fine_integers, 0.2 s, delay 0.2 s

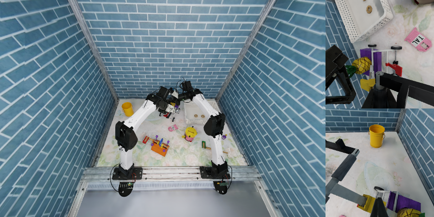R 480 12 242, 16 84 -52, 99 -15 7, 0. L 396 16 242, 42 -43 -80, -72 38 -58, 16. Camera -138 74 864, 65 -1 -76, -1 -100 1
47956,1212,24237,-17211,-15461,-10395,0,39647,1644,24235,-13944,24739,-9043,1625

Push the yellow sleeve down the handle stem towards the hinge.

47999,1185,24266,-17242,-15460,-10445,0,40107,1569,25106,-13671,24609,-9339,0
